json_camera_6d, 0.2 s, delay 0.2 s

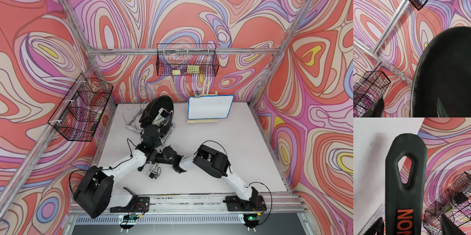R -201 233 864, -98 -6 20, -18 -22 -96, 65. L -146 -24 777, -26 -79 56, 63 30 71, 59. Camera 884, 0 -63 -78
{"right": {"position": [-0.201, 0.233, 0.864], "rotation": [-0.101, 0.973, -0.206, -0.184, -0.221, -0.958], "gripper": 0.065}, "left": {"position": [-0.146, -0.024, 0.777], "rotation": [0.732, -0.535, -0.423, 0.632, 0.300, 0.715], "gripper": 0.059}}

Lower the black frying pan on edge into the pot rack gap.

{"right": {"position": [-0.163, 0.219, 0.836], "rotation": [-0.148, 0.942, -0.302, -0.200, -0.327, -0.924], "gripper": 0.066}, "left": {"position": [-0.136, 0.026, 0.755], "rotation": [0.711, -0.592, -0.380, 0.632, 0.300, 0.715], "gripper": 0.060}}
